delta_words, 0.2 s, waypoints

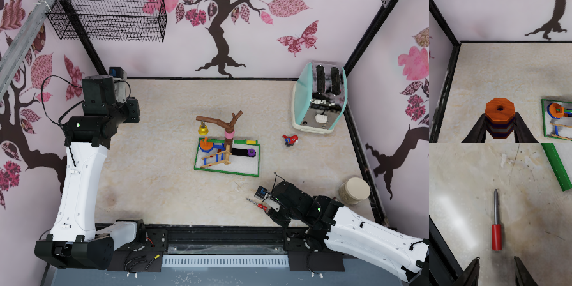R 204 874 222, -34 90 26, 52 -5 86, 39. L -253 586 460, 0 64 77, 100 0 -1, 29. Camera 918, 0 87 49, 100 0 0

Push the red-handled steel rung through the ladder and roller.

R left 9 down 12 away 7 tipaway 1 open 1 L right 0 close 29
